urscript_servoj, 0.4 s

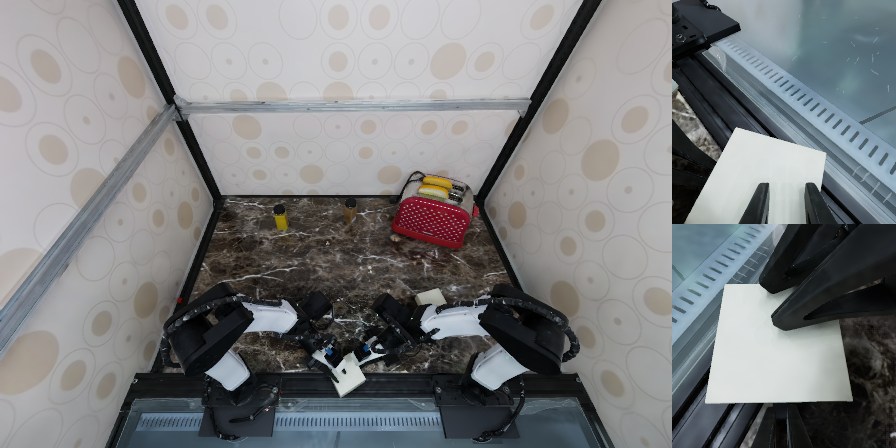R joints 54 90 28 -3 -42 -56, 66 -20 21, -36 64 -67, 87 49 0, 10. L joints -48 90 29 -22 58 82, 34 50 50, -59 -62 -51, -72 69 -1, 25. Camera -136 54 870, 64 0 -76, 0 -100 0
servoj([0.9470, 1.5774, 0.4810, -0.0483, -0.7292, -0.9830]) # right
rq_move(229) # right
servoj([-0.8375, 1.5639, 0.5045, -0.3781, 1.0162, 1.4381]) # left
rq_move(188) # left

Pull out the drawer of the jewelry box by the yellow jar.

servoj([0.9185, 1.4857, 0.3883, -0.0129, -0.7101, -0.9354]) # right
rq_move(241) # right
servoj([-0.8349, 1.5784, 0.5033, -0.3827, 0.9900, 1.4463]) # left
rq_move(189) # left
